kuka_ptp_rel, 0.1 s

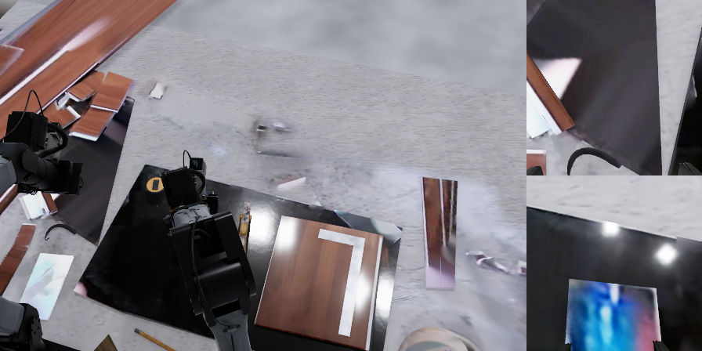R joints 37 113 66 -3 16 18, 414 28 49, 66 16 -74, 24 -97 1, 46. L joints 13 80 59 -42 -1 0, 327 312 139, 44 13 -89, 25 -97 -1, 82. Camera -194 -309 1035, 59 18 -79, 29 -96 0

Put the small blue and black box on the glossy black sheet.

R: PTP_REL {A1 0.05, A2 0.25, A3 -0.37, A4 0.62, A5 0.03, A6 0.15}
R: GRIP(39.8)
L: GRIP(82.1)
